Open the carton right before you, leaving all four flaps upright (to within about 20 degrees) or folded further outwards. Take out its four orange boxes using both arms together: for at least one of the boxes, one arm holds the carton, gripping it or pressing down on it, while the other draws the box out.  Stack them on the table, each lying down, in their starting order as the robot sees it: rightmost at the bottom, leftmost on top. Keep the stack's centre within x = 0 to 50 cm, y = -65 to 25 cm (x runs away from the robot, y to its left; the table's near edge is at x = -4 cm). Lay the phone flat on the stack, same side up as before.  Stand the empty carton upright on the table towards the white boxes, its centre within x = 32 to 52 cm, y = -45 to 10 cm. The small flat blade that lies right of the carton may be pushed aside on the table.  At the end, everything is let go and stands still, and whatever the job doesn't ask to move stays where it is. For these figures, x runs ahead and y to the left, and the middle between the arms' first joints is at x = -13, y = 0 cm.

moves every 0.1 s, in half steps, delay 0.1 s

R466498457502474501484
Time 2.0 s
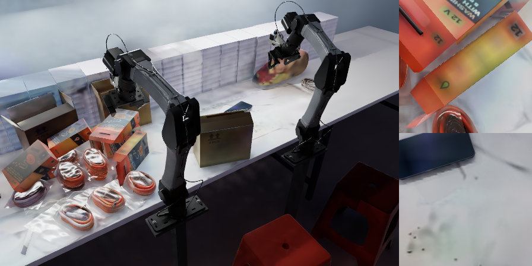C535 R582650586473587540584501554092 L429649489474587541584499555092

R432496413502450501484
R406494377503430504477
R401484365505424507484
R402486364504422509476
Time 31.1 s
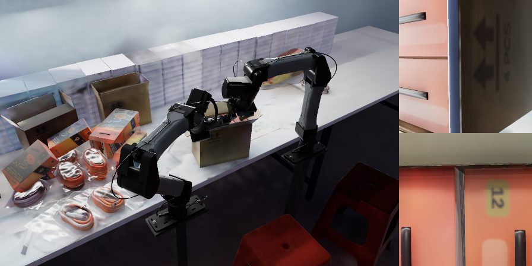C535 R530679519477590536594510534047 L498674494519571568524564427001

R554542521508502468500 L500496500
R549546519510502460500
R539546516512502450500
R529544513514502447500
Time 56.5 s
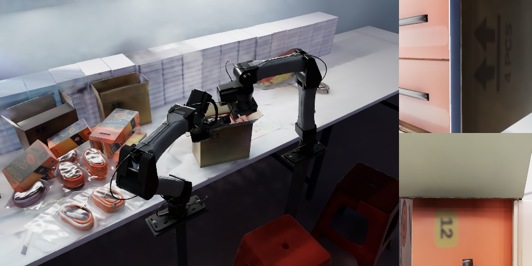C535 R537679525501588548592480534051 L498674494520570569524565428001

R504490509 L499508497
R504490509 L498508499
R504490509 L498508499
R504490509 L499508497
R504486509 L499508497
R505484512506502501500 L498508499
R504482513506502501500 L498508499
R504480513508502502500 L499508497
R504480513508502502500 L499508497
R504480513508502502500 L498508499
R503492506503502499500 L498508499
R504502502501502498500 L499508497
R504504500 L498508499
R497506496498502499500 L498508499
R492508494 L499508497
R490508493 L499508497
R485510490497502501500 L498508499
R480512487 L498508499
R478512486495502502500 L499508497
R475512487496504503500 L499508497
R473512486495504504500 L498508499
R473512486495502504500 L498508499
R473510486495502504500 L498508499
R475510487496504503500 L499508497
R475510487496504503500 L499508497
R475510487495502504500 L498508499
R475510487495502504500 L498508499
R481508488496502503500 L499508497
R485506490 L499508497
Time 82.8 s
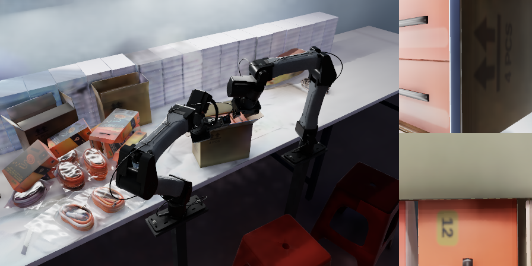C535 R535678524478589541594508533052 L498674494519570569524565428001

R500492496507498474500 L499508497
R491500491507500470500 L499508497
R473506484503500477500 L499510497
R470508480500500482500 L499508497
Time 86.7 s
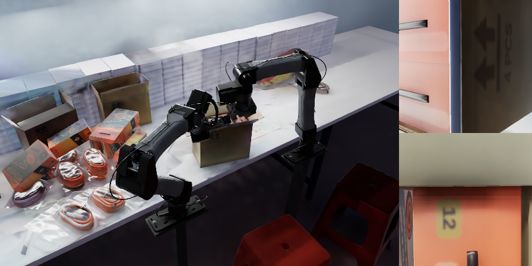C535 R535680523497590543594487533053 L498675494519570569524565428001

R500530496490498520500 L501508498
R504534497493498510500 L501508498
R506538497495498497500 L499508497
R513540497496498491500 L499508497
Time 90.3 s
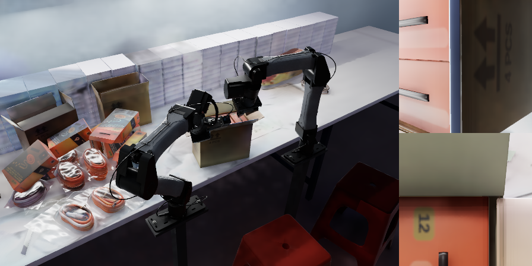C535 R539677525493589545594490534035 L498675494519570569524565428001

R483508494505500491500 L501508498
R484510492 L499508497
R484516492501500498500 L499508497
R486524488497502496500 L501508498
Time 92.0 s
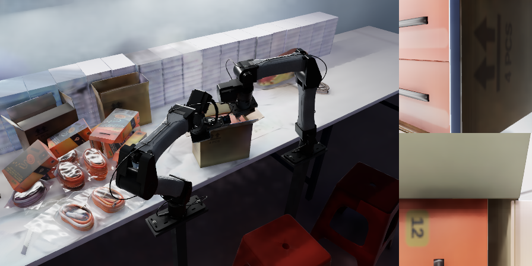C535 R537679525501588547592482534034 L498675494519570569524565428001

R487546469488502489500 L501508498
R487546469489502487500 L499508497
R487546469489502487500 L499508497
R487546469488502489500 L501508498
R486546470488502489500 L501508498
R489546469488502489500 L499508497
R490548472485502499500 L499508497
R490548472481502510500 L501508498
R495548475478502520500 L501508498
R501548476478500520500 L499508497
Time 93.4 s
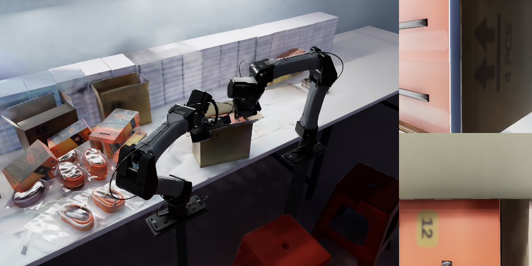C535 R535680524476588541594510534034 L498675494519570569524565428001

R497524485489498499500 L499508497
R497512489492500498500 L501508498
R490510488495500497509 L501508498
R485506485495500497509 L499508497
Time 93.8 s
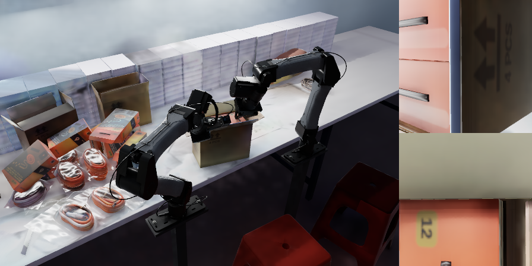C535 R535680524473588540593514533036 L498675494519570569524565428001

R481502488496500498514 L499508497
R480498490496500498510 L501508498
R486500493497500496505 L501508498
R494502495499500493500 L499508497
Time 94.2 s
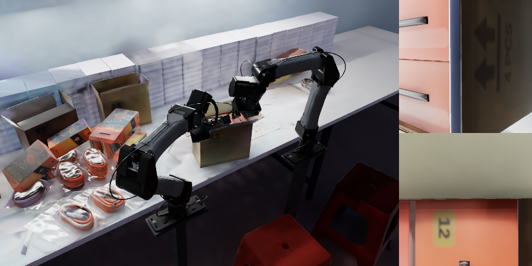C535 R534680524473588540593514533052 L498675494519570569524565428001

R496502495499500493500 L499508497
R499502497500500491500 L501508498
R499502497499500493500 L501508498
R501504498499500493500 L501508498
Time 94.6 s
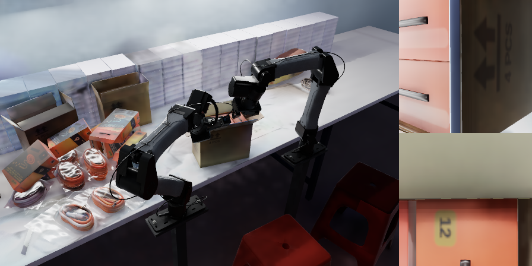C535 R535679524474588540593512534052 L498675494519570569524565428001

R501504498499500493500 L499508497
R499504497499500493500 L499508497
R499504497499500493500 L501508498
R499504497499500493500 L501508498
R499506497499500493500 L499508497
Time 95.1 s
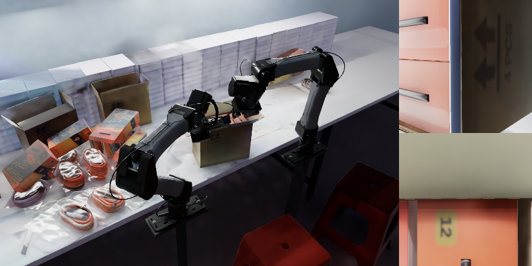C535 R535679524474588540593512534052 L498675494519570569524565428001

R499506497 L499508497
R499506497 L501508498
R499504497 L501508498
R499504497 L499508497
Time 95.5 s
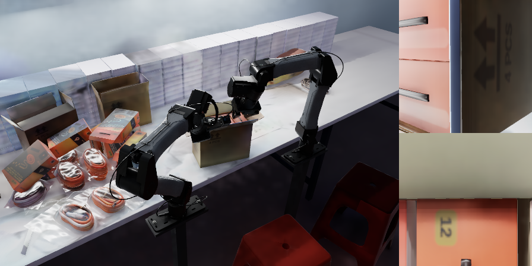C535 R535679524476588540594510534052 L498675494519570569524565428001

R499504497 L499508497
R499504497 L501508498
R499504497 L501508498
R499504497 L499508497
R499504497 L499508497
R499504497 L501508498
R502508496500500496500 L501508498
R503514495499500488500 L499508497
R504518493499500484500 L499508497
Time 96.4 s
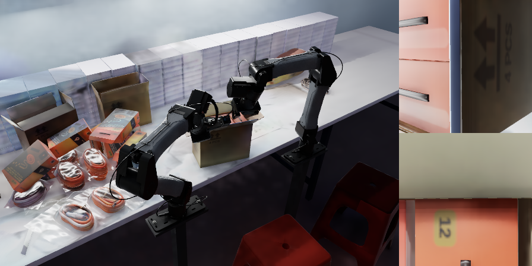C535 R535680524478589540594508534052 L498675494519570569524565428001

R506518492499500484500 L499508497
R508524488496500487500 L501508498
R507528486495500488500 L501508498
R507526486495498488500 L499508497
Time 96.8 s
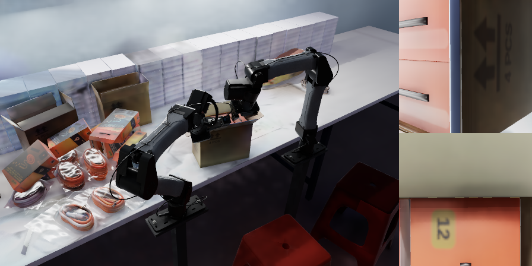C535 R535681524483589541594502534052 L498675494519570569524565428001

R508530484495498488500 L499508497
R511534483493498487500 L499510497
R512538481491500486500 L499508497
R512536481491500486500 L499508497
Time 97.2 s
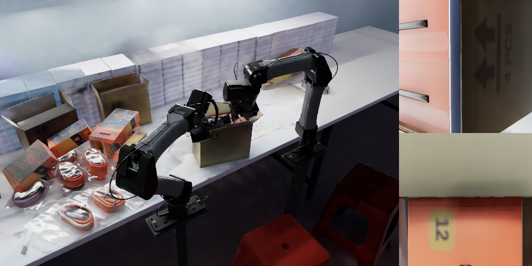C535 R535682524484590541594501534052 L498675494519570569524565428001

R513542480491498486500 L499508497
R514546478490498484500 L499508497
R514546478490498484500 L499508497
R514546478490498484500 L499508497
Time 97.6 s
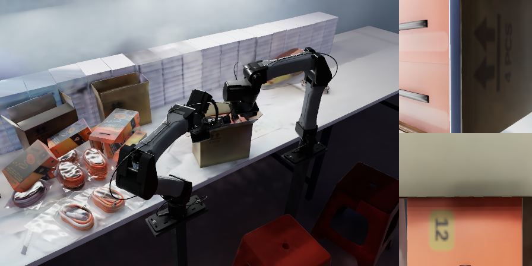C535 R535682524484590541594501534051 L498675494519570569524565428001

R514546478490498484500 L501508498
R514546478490498484500 L501508498
R514546478490500484500 L499508497
R514546478490500484500 L499508497
R514546478490498484500 L499508497
R514546478489498486500 L499508497
R514544478490498484500 L499508497
R517548475490500484495 L499508497
R518550473490500484495 L500510496
R516540479494500486488 L500510496
R514530487497500489488 L500510496
R499518497503498495488 L508502493496500498499
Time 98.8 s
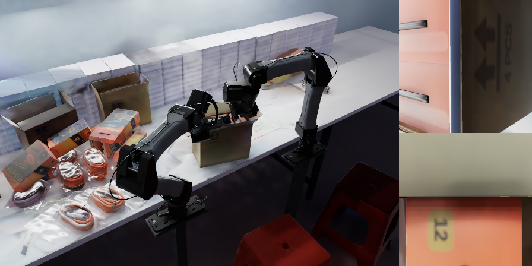C535 R535682524484590541594501534051 L498675494519570569524565428001

R487506507510496503490 L515494488498500495499
R477504510510488503490 L520496479497492494499
R471504512510480503490 L525498470496486491499
R462506512510470503490 L526500466494476490499
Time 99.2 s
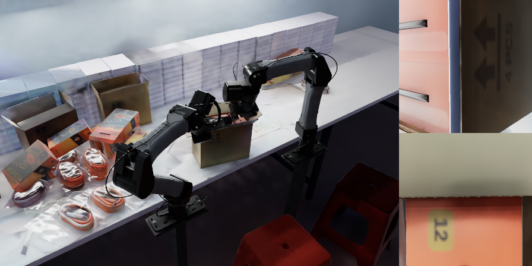C535 R534682523484590541593501536051 L498674492516570570526566429001

R457506514508464502490 L528500467494470490499
R451508515507460504490 L530500468493464487499
R451508515505460503490 L532500474494462486499
R500500500500500500490 L500500500500500500499
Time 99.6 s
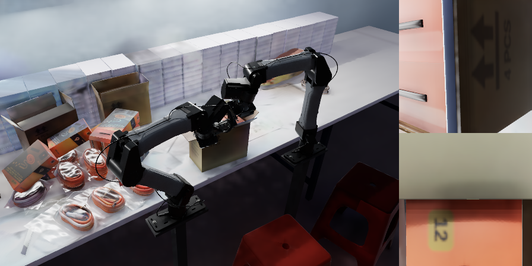C535 R531682523478590538586500551051 L500675487504570571534566433001

R500500500500500500490 L500500500500500500499
R499500497499506502490 L503504495498508504499
L504500497
L504498500
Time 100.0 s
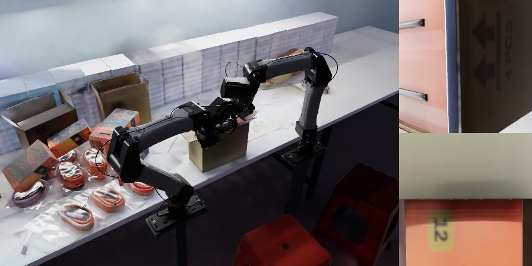C535 R530682524477590537585500553051 L500674487502570572537566435001

L503498499
L504498500
R496498498503502504490 L508498497497502501499
R494496499504502505490 L512498495496502498499
R492494503507502504490 L517496493496502495499
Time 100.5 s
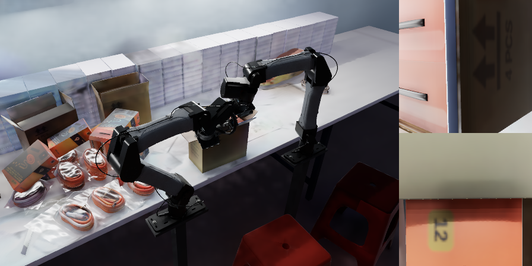C535 R530682523477590537585501552051 L500675487502569572537567435001

R491492504509500505490 L522496493495504493499
R486492509511496506490 L524496492493500492499
R483490511511494506490 L526498489493498492499
R482490513512490504490 L529498488491498491499
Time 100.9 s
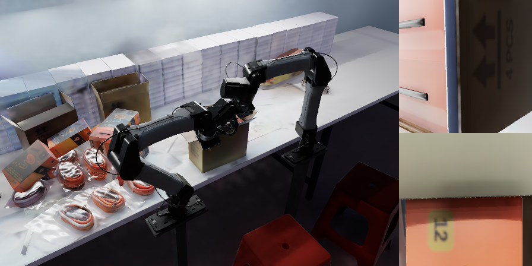C535 R530682523477590537586501551051 L500675486500569572537567436001

R478490516511488506490 L531500489492496489499
R477490515511486506490 L532500490492496489499
R476490517511484506490 L531500491492494489499
R475490518511484506490 L531500491493494487499
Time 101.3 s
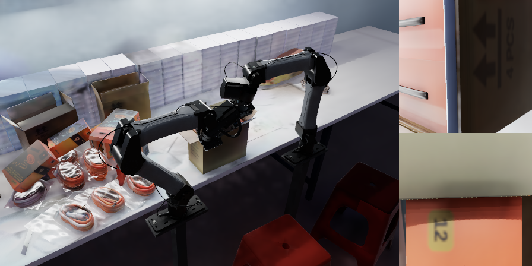C535 R529682523476590537584500554051 L501675485496569572539567437001

R475490518508484506490 L533500492493494487499
R477490518508486506490 L533498492493494487499
R478490516508488506490 L533498492492496485499
R478492516507490508490 L532498494492498485499
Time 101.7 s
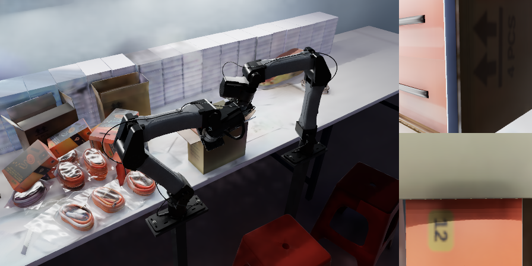C535 R528682524475590536581499559051 L501675484491569572541568439001

R479492514507490508490 L532498494492498485499
R486494511506490505490 L530500495491498486499
R492498507505492503490 L524502497493500487499
R495498506504492502490 L522502498492500489499
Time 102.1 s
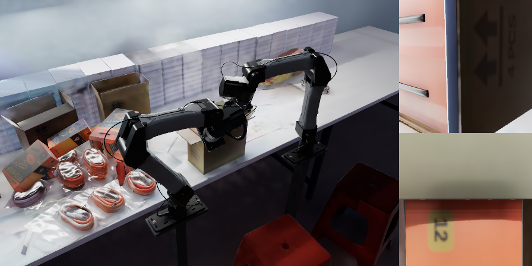C535 R528682524474590535579499561051 L502675484490569572542568440001

R495498506504492502490 L522502498492500489499
R493498505503492504490 L522502498494500490499
R493498505503492504490 L522502496494500490499
R493498505504492502490 L522502498492500489499
R495500506504492502490 L522502498492500489499
R495498506504492502490 L522502498492502489499
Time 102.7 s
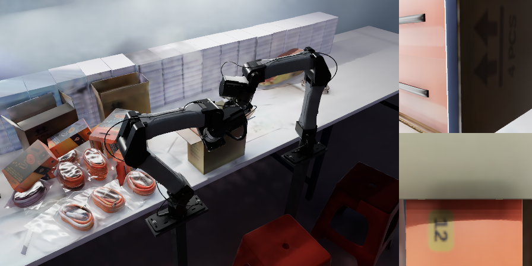C535 R527682524474590535579499561051 L502675484489569572542568441001

R495498506504492502490 L523502499492502489499
R495498506504492502490 L522502498492502489499
R493456505504500505490 L518506496492502494499
R492412503508506506490 L513510493491504500499
R489380503506506510490 L513510493491504500499
R491362509505504516490 L514510494492504498499
R498358517502504526490 L514510494492504498499
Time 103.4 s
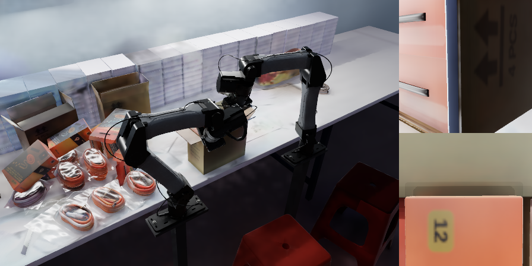C535 R528674523480592535580495560051 L502675484489569572542569441001

R506368519498502530490 L514510494492504498499
R513382523494500533490 L513510496492504498499
R523384525490498537490 L513510496492504498499
R534380526489498544490 L513510496492504498499
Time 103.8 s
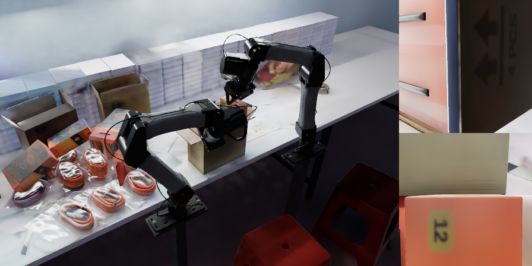C535 R529661524475592531581502559051 L502675484489569572542569441001

R543370529488498550490 L513510496492504498499
R550364530486498553490 L513510496492504498499
R551368528486496553490 L513510496492504498499
R552378527487494552490 L513510496492504498499
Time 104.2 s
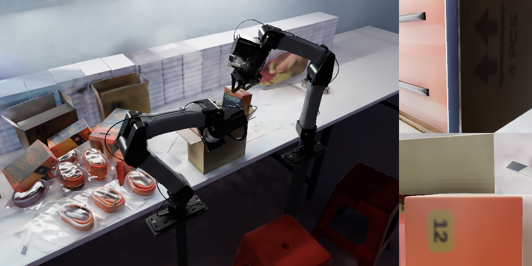C535 R533649528463590521580519557051 L501675484489569572541569441001

R552384522485492551490 L513510496492504498499
R556388518480490555490 L514510494492504498499
R561386516475490561490 L514510494492504498499
R578400506472498571490 L513510496492504498499
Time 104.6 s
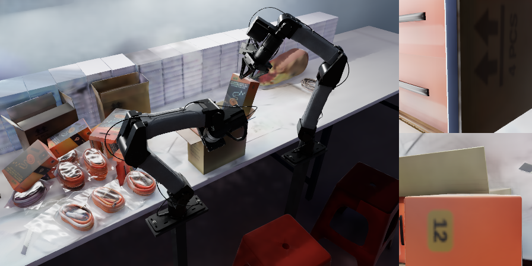C535 R541639534448585512576540551051 L502675484489569572541569441001

R589420494471504577490 L513510496492504498499
R597452487471518573490 L513510496492504498499
R590468491470530570490 L512510495492504498499
R558480523480548560490 L512510495492504498499
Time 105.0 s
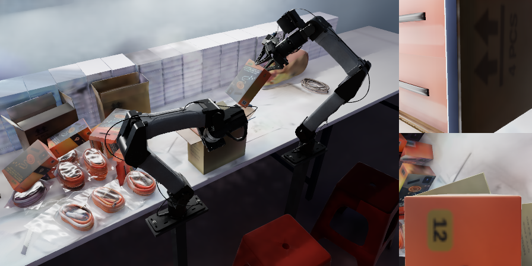C535 R555632543426565515567568530051 L502675484489569572541569441001

R529486553488562550490 L513510496492504498499
R498486573494568542490 L513510496492504498499
R492492588495578536490 L513510496492504498499
R495500597498582530490 L512510495492504498499
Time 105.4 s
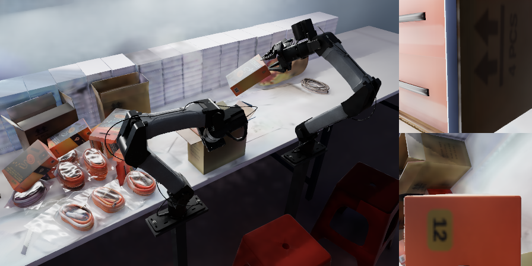C535 R558633556422549539556583507051 L502675484489569572541569441001

R505506604499584529490 L513510496492504498499
R529512610504582527490 L513510496492504498499
R546516612507578526490 L512510495492504498499
R564522598510568523490 L513510496492504498499
